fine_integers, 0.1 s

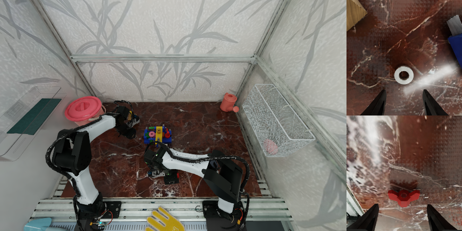R 151 -60 47, 3 -21 -98, 100 9 1, 70. L 403 219 42, 19 -12 -97, -51 -86 1, 47. Camera -53 -57 797, 64 0 -77, 0 -100 0
15143,-6030,4743,20043,21907,-2092,7018,40264,21882,4185,29489,-7979,3353,4682

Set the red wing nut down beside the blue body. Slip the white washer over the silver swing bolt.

15320,-6257,3282,19976,21983,-2054,7046,41016,21519,3166,29457,-7979,3651,4772
